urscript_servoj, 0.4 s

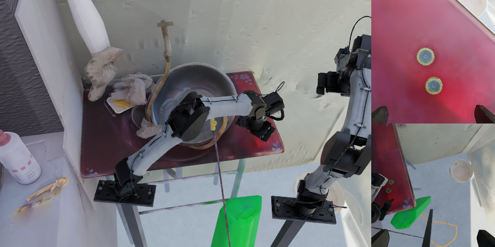R joints -14 78 98 -84 -7 -11, 278 -357 310, 46 1 -89, -1 -100 -2, 92. L joints -60 143 125 -56 -11 -25, 303 -150 38, 31 -14 -94, -55 -83 -5, 91. Camera -525 43 1087, 62 6 -78, 10 -99 0
servoj([-0.2383, 1.3638, 1.7177, -1.4649, -0.1208, -0.1957]) # right
rq_move(0) # right
servoj([-1.0478, 2.4943, 2.1838, -0.9755, -0.1951, -0.4282]) # left
rq_move(2) # left

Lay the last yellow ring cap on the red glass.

servoj([-1.0534, 2.4033, 2.1849, -0.9837, -0.1938, -0.4367]) # left
rq_move(0) # left
